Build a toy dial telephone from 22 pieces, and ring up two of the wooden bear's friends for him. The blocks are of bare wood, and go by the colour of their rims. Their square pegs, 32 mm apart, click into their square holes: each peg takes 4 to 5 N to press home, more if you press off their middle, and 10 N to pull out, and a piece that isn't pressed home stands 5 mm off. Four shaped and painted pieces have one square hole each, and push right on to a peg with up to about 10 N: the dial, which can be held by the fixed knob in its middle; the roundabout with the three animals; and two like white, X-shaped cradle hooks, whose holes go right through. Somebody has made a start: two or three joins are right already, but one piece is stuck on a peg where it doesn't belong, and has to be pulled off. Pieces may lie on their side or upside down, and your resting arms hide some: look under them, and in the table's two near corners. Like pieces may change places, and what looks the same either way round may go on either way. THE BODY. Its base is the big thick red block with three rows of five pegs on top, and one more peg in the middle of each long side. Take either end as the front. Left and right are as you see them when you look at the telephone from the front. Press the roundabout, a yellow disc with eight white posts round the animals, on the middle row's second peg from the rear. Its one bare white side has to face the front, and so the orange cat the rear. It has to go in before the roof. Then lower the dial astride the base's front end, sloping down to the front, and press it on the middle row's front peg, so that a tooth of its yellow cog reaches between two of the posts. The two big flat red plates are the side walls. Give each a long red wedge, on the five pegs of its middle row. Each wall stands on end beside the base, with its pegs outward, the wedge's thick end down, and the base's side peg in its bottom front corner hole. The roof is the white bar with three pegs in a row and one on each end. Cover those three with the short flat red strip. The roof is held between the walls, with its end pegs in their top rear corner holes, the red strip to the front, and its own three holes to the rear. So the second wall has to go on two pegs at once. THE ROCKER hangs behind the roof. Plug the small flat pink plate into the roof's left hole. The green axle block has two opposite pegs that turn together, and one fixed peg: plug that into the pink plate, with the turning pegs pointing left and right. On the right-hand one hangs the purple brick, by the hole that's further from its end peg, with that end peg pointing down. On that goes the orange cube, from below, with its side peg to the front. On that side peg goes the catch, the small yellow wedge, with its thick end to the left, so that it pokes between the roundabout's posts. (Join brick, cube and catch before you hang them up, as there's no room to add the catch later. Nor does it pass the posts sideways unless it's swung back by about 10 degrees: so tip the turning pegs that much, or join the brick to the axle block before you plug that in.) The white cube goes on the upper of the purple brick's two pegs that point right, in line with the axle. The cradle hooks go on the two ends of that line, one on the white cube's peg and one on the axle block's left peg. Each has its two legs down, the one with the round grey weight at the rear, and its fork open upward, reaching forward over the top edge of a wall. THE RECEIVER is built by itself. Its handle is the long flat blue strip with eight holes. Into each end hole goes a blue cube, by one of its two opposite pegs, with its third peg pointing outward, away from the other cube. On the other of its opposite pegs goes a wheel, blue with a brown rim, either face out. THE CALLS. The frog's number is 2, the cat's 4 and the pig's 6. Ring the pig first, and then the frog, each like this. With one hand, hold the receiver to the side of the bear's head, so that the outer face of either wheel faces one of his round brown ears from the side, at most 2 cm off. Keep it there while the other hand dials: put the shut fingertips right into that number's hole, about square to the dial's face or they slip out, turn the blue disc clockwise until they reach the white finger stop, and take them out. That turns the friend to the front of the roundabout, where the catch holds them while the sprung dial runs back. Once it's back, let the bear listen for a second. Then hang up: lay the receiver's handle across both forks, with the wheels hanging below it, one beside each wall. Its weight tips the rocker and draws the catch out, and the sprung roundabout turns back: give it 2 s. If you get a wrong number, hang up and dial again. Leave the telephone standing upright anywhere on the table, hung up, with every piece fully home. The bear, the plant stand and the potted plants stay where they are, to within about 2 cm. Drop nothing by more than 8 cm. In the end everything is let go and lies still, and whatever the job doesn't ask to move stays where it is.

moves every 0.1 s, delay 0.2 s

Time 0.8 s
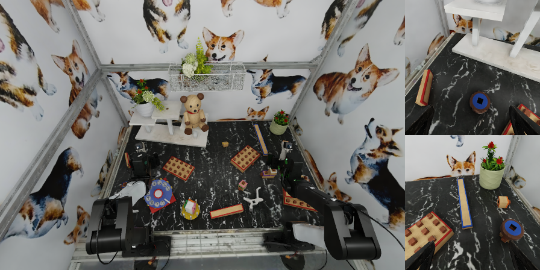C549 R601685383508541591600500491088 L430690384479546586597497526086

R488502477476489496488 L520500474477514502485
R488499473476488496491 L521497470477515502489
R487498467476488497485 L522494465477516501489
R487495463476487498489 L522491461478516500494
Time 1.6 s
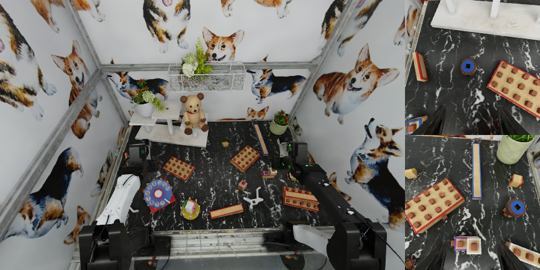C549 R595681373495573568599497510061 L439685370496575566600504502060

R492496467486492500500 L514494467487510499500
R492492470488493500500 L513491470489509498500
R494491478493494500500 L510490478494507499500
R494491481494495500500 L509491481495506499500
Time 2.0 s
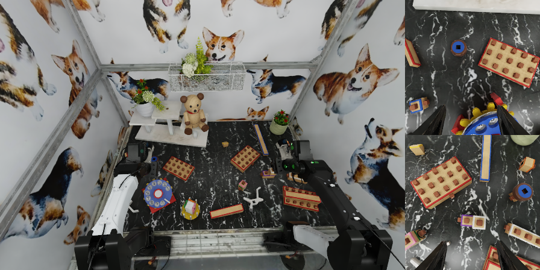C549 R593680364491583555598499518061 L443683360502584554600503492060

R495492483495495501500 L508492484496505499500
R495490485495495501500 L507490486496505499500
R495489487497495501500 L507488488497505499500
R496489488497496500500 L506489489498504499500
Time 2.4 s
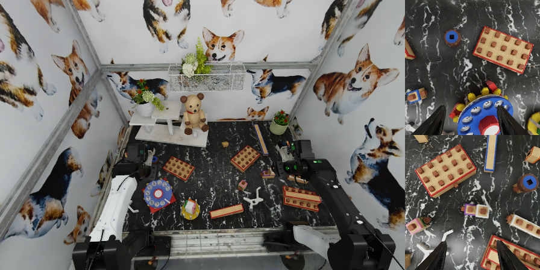C549 R592679360489586549598501521061 L445683355505588548599501488060

R496490488497496500500 L506489489499504498500
R497490488498497500500 L507490488499504498500
R497490489498497500500 L506490490499504499500
R497491491499497501500 L505490493500503499500
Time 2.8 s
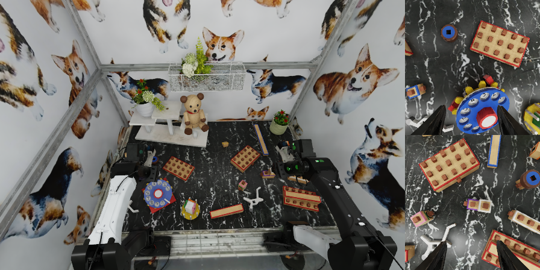C549 R591678357488588546597502522061 L446682352507589545599500485060

R497492494500497501500 L504491496
R497492496 L504492498
R497492497 L504491499
R497493497 L503491499
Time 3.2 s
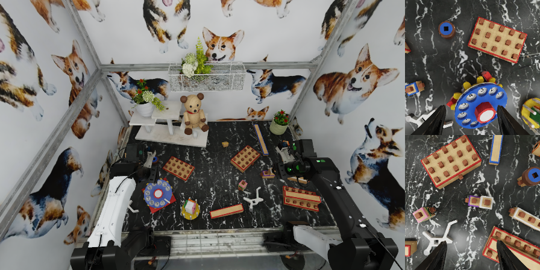C549 R591677356487589544597502523061 L446681350507590543599499485060

R498493497 L504491499
R498493497 L503491499
R498493497 L503491499
R498493497 L503491499
R498493497 L503491499
R498493497 L503491500
R499493498 L503491499
R499493499 L503492500
R499494499 L503494499
R498494499 L502495499
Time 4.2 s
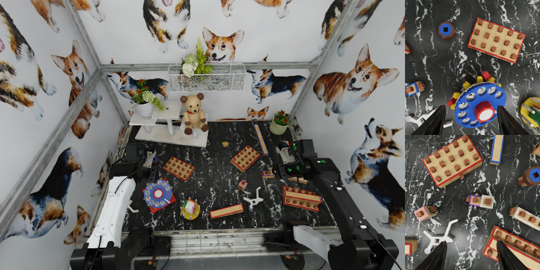C549 R590677355487589544597503524061 L446680350508590544599499484060

R498494499 L502495500
R499494499 L502495500
R499494499 L502495500
R499495499 L502495500
R499495499 L502495500
R499494499 L502495500
R499494499 L502497500
R499494499
R499495499
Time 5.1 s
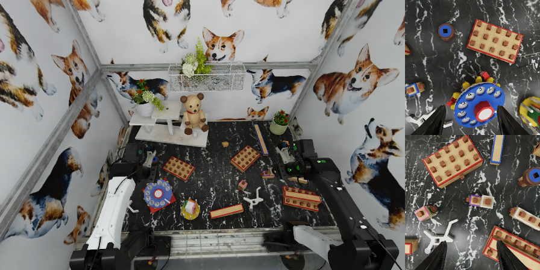C549 R590677355486589544597503524061 L447679350509589544599499483060

R498494499
R498495499
R503492507499499499500
R507490514496499497500
R515489529492499495506
R524493538489499494506
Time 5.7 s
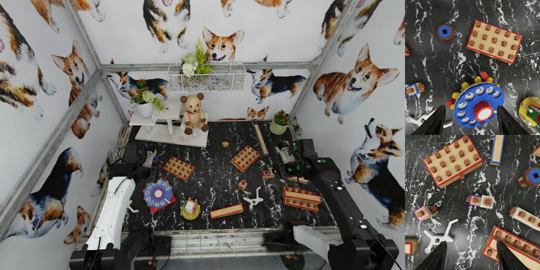C549 R590677355486589544597503524061 L447679350509589545598499483060

R532500542486499493508
R535506541485499493500
R536512538484498493500
R537517535484497493500
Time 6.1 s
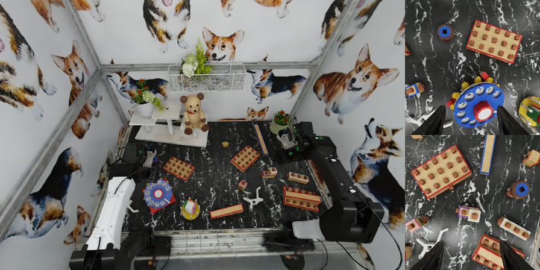C549 R597674371490593535597501524069 L447679350509589544598499483060

R539523531483496494500
R540528527483496495500
R540533522482496497500
R540537518482496498500
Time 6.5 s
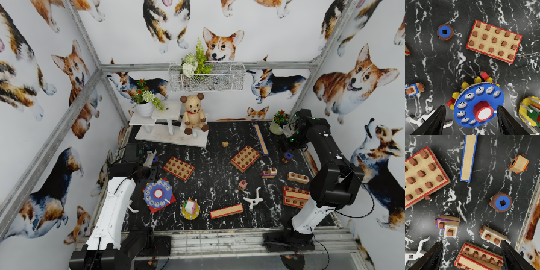C549 R609679387495597522597499525070 L447679350509589545598499483060

R535538511483496498500
R531537505485497499500
R521533497487497499500
R515529495490497500500
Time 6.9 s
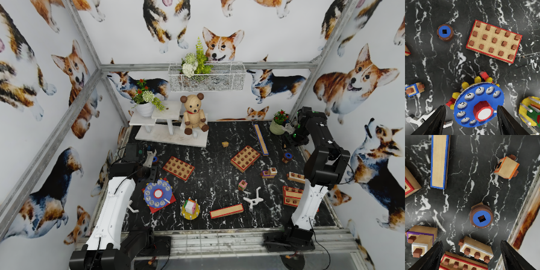C549 R620689397497599512597500526070 L447679350509589545598499483060

R509523493492498500500
R505519494494498500500
R504514494495499500500
R503512494495499500500
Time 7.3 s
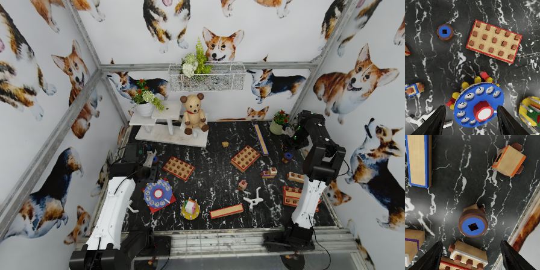C549 R625698398497600503596502528070 L447679350509589545598499483060

R503512492495499500500
R502512491494499500500
R502513491494500501500
R502512490494500501500
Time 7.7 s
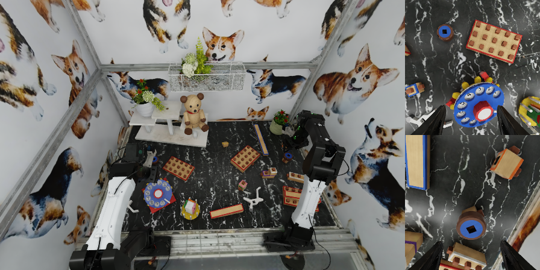C549 R625699399498600505596501529070 L447679350509589545598499483060

R502512490494500501500
R502512490494500501500
R502512490494500501500
R502512490494500501500
R501512490494500501500
R500509492495500501500
R499505494496499500500
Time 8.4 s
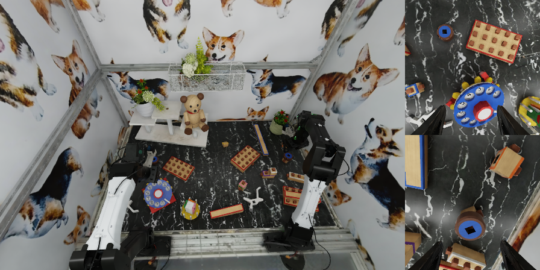C549 R626699398498600504596501528070 L447679350509589545598499483060

R499501496
R499500496
R499500497
R499500497
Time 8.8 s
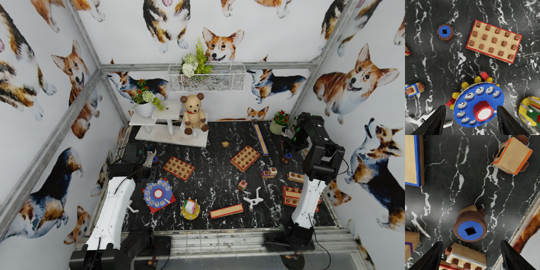C549 R626702397497600501596502529070 L447679350509589545598499483060

R499500497
R499500497
R499500497
R499500497
R499500497
R499500498
R499500497
R499500497
R499506498
R499513499500499501500
R499519498
R500519500
R501512503
R501508505
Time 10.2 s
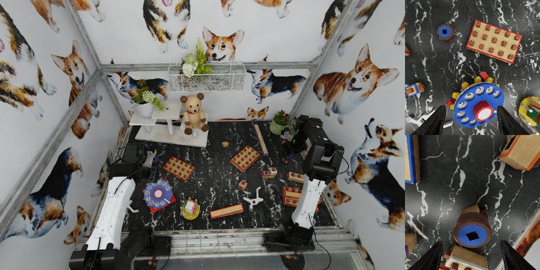C549 R626707395497600498596504529070 L447679350509589545598499483060

R500508504
R499508503
R500504503
R500505502501499500500
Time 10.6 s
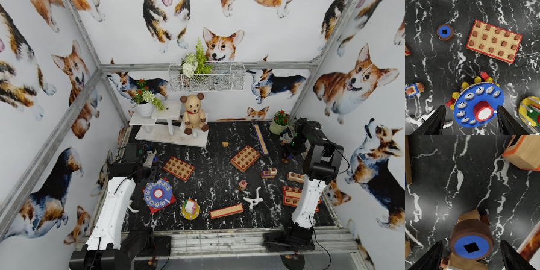C549 R626710395497600499596503529070 L447679350509589545598499483060

R500506502
R499507499
R499506499499499501500
R499504499
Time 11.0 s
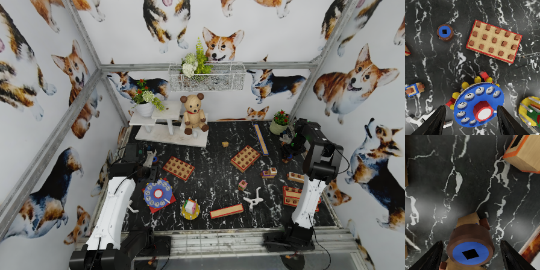C549 R626711396497600500595503530070 L447679350509589545598499483060

hold
hold
hold
hold
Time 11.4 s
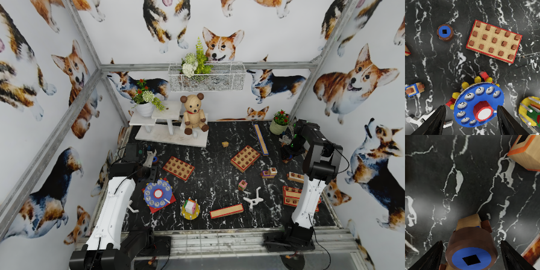C549 R626713395497600499595503531070 L447679350509589545598499483060

hold
R499500501500500500460
R499499501500500500460
R499499501501500500460
R499499501501500500460
R499499501501500500460
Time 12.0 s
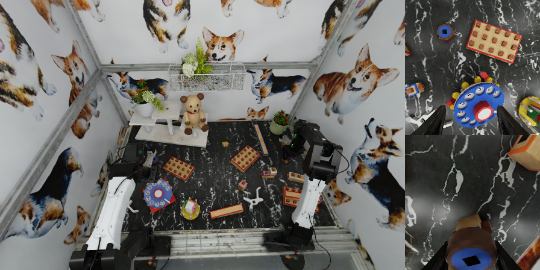C549 R626713395497600499595503531051 L447679350509589545598499483060

R499499501501500500460
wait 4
R499492501 L505498506502503499500
R499486500 L510495513505506498500
R497474501 L519490524511510497491
R496463503501501501490 L525486534515514496491
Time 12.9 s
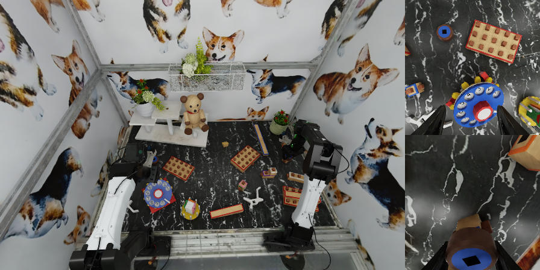C549 R626713395497600499595503531051 L448679350510589545598498482060

R496463503 L521488531514513496495
R483464506504501505490 L521487530514513496494
R470468505504502508490 L523485529515513496494
R465466507506503510490 L525485528514513496500
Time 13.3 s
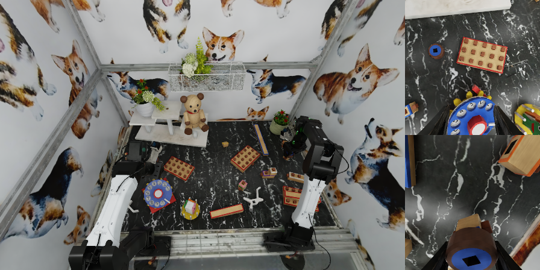C549 R626708397496600500595504531051 L454676356518584552596497471051

R458460512509503511490 L525485527514513496500
R456457513510503512490 L525485526515513496500
R455455513510504513490 L526483526516514496500
R454455511510504514490 L527482524516515496500
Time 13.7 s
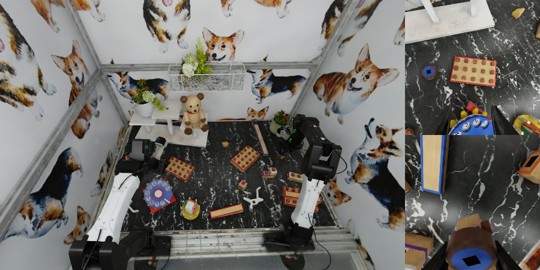C549 R617704398487599502595512530051 L460673363528576558592497460047

R453456509509503515490 L527484523515515497500
R452456507509503515490 L527484521515514497500
R452456506508503516490 L528482519516514497500
R452455505508503516490 L528481518516514497500
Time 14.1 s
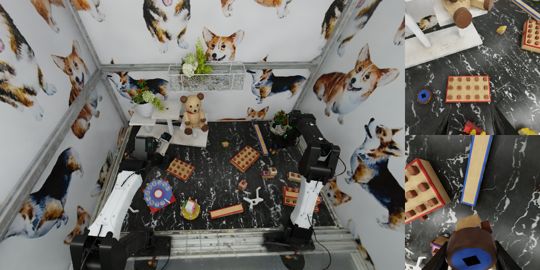C549 R605697401474596509593522529051 L468668368539567563586499448047

R452455504507503517490 L528481517516514497500
R452453502507502517490 L528482515516515497500
R452452500506501517490 L528482513516515496500
R453451499506501517490 L528481512516514496500
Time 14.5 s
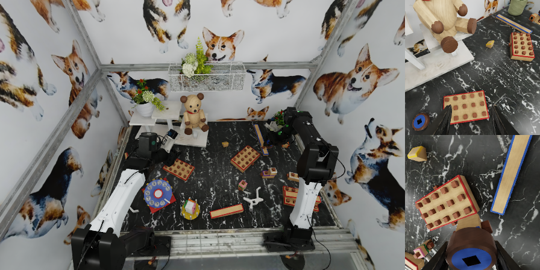C549 R593691402463592512590533528051 L475663371548558566579504439047

R453449497506501517490 L528481510516514497500
R454449494505500518490 L528482508516514497500
R454448493505500518490 L527483507516514497500
R455448491504499518490 L527482505516514497500
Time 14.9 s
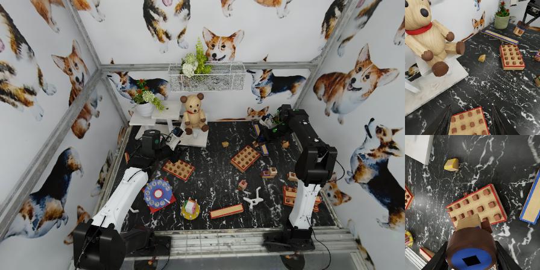C549 R579683401448585514584546529051 L484657374560547565570510429047

R455448489503499518490 L527483504516514497500
R456447487503498519490 L526483503516514497500
R457446485502498519490 L526483501517514497500
R458445483502497519490 L525484499517514497500
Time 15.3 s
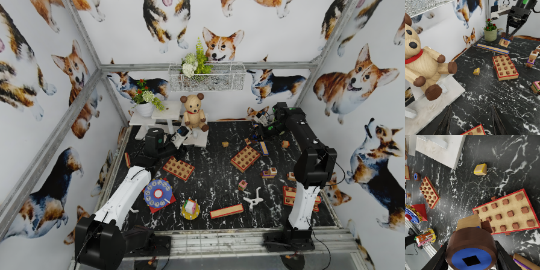C549 R567675399436576513576559529051 L491652374569536562561518422047

R459445482502497519490 L525484498517514497500
R460444479501496519490 L525484497517514497500
R462443477501496519490 L525484495517514497500
R463444476500495518490 L524484494517513497500
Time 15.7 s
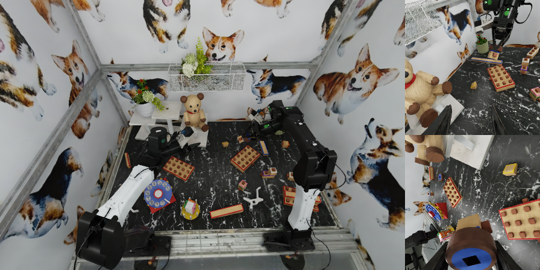C549 R556666395425566509565570529051 L499647373578526557551527418047

R464444474500495518490 L523485492517513497500
R465444472499494518490 L522486491517513497500
R467443471499494519490 L522487491516513498500
R470444471499493518490 L521489491516512498500
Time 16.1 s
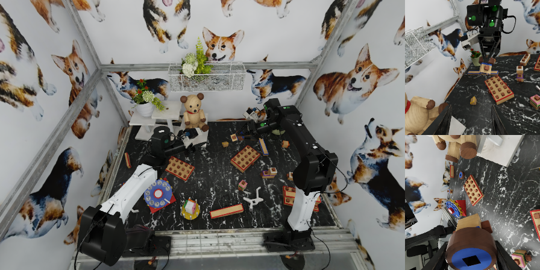C549 R547658390417556505555579529051 L505643371585517550542536417047

R475448472499493517490 L518490491515511498500
R479453475499494515490 L515489493514509498500
R485460479500495512490 L510492495511506498500
R487462480501496510490 L511495497508505498500
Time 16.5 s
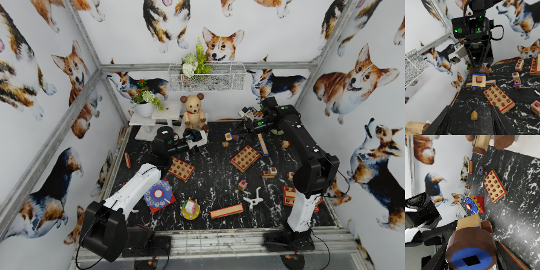C549 R538648383410544498542587527051 L511639368591509541533545417047

R489464482502496509490 L511497499507504499500
R490465482502496508490 L511499501506503499500
R491466483503496508490 L509499502505502499500
R492467484503496508490 L508497502505502499500
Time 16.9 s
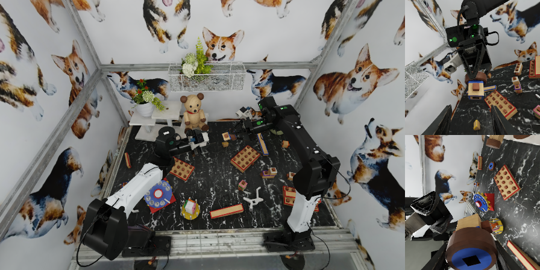C549 R535644380407537493535591524051 L514637366593504536529551419047

R494470486504497507490 L505496502505501499500
R494470486504497506490 L506496504505501499500
R494470485504497506490 L508496505504500499500
R493469484504497507490 L510496506504500499500
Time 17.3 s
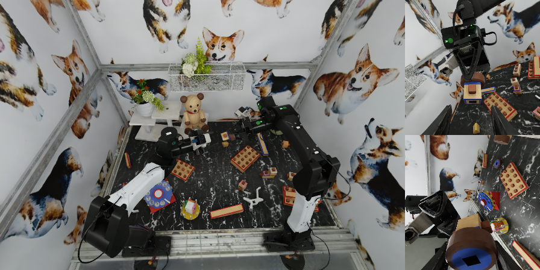C549 R533642378406534491531592523051 L517637365594503534527553419047

R494470485504497506490 L507495506504500499500
R496472487505497506490 L504493506504499499500
R497476490504498505490 L501493506504498499500
R498478491504498504490 L501493506504498499500
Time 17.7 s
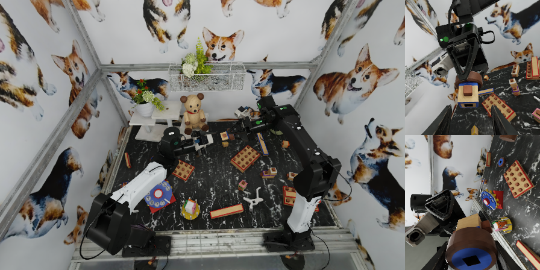C549 R532640376406532489529593523051 L519638365595504532525552419047

R498478491504498504490 L501494506504499499500
R498478491504498504490 L501494506504499499500
R498478491505498504490 L501494506504499499500
R497479492505498504490 L501494506504498499500
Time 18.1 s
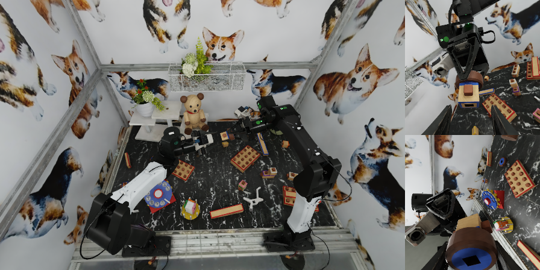C549 R532639376406531489528593523051 L519638365595503532525553419046

R497479492505498504490 L501494506504498499500
R498479492505498504490 L500495505503498499500
R497479492505498504490 L500495504
R497479492505498504490 L500496504
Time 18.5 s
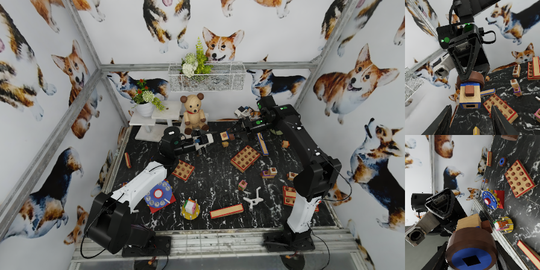C549 R532639376406531489528593523051 L519638365595503532525553419046

R497479492505498504490 L500496504
R498479492505498504490 L500496504
R497479492505498504490 L500496504
R498480492504498504490 L500496504
R498482492504499503490 L501496504
R498483493504499503490 L501497503
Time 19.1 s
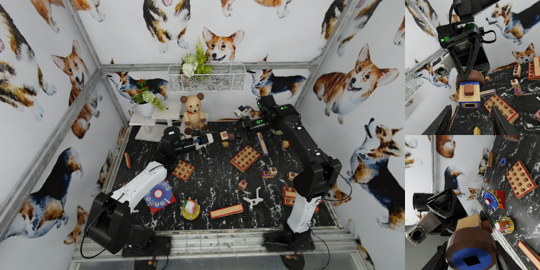C549 R532638376405530489527593524051 L519637366595503532526554420046

R499484493504499503490
R499485493504499503490
R499486494503499503490
R499486494503499503490
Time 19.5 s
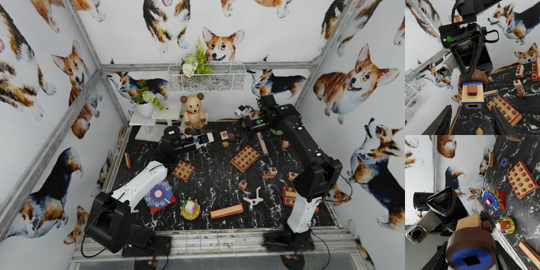C549 R532637375405530489527593524051 L519636366594502533527555421046

R498487494503499503490
R498487494503499502490
R499488494503499502490
R499488494503499502490
R499488494503499502490
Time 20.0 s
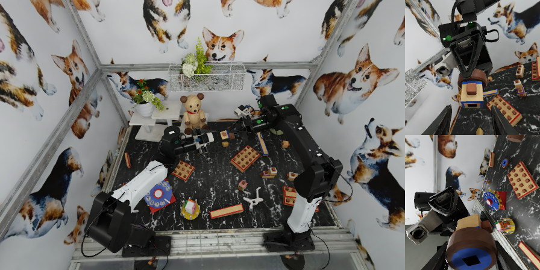C549 R531637375405530489527593525051 L519637367594502533527555421046

R499488494503499502490
R499488494503499502490
R499488494503499502490
R499489494502499502490
R499490496502499502490
R499494498
R499496500
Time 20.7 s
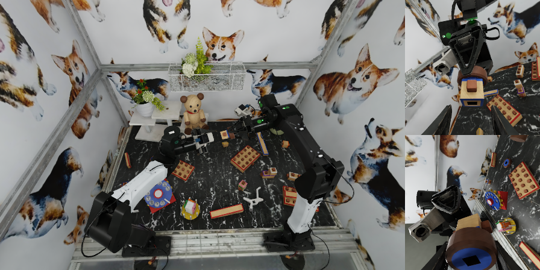C549 R531635374405529489526593526051 L519636367594502533527555421046

R500497500
R500498500
R499498500
R499498500
R500498500
R500498500
R500498500
R500498500
R500498500
R500498500
R500498500
R500498500
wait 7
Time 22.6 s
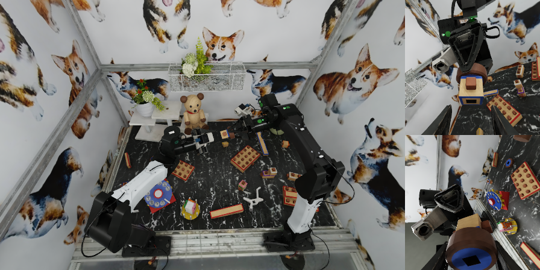C549 R531634374405528489525593527051 L519636367594502533527555421046

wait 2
L504501502
L509502505499500501500
L513502507
L513501507
L509502506
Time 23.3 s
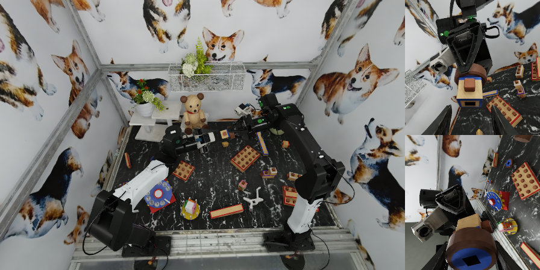C549 R531634373405528489524593527051 L521636367595502532526555421046

L507503505498498501500
L506502505
L506503505
L506503505
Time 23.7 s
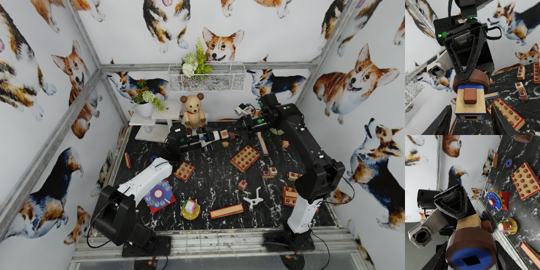C549 R531634373405528489524593527051 L525636368595502532526555421046

L505504505497500501500
L504504503
L503505502
L502505501
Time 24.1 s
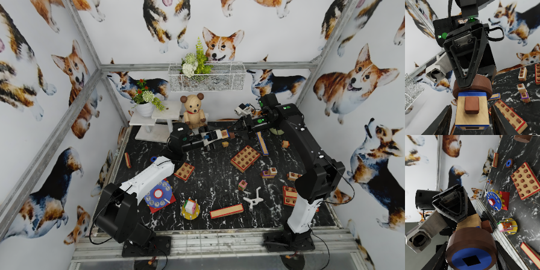C549 R531634374405528489524593527051 L527636369595501532526556421046

L501505501
L500504501
L500504501
L500504501
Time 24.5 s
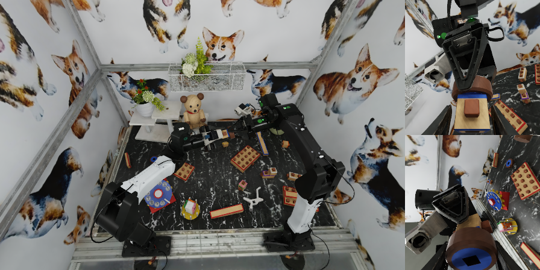C549 R531634374405528489524593527051 L528636370595501532526556421046

L500504501
L500504501
L500505501
L500504501
L499503501
L500502501
L500502501
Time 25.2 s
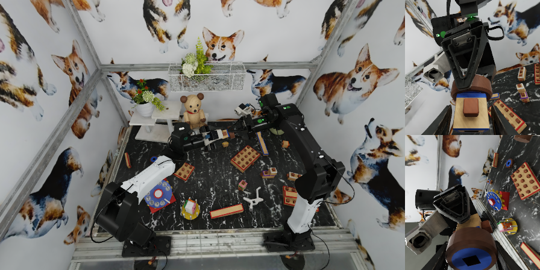C549 R531634374405528489524593527051 L528636370595502532526555420046

hold
L500502501
hold
hold
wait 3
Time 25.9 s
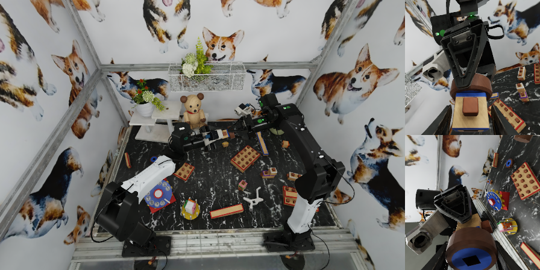C549 R531634374405528489524593527051 L528637370595503532526554420046

L499500500500500500460
L499500500500500500460
L500500499500500500470
L500500499500500500470
